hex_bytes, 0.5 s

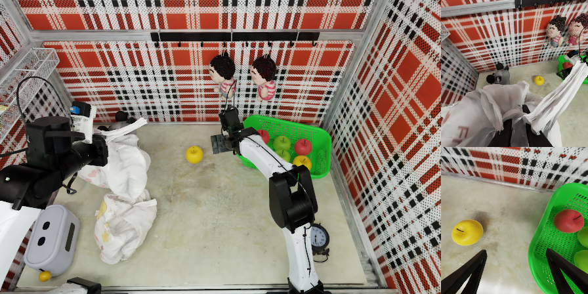R 34 754 652, -11 77 63, 98 -2 20, 91. L -309 508 447, 11 49 86, 99 1 -13, 16. Camera 889, 0 77 64, 100 0 0

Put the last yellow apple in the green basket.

6D458894A96F7EA691000800800800800800800FFF
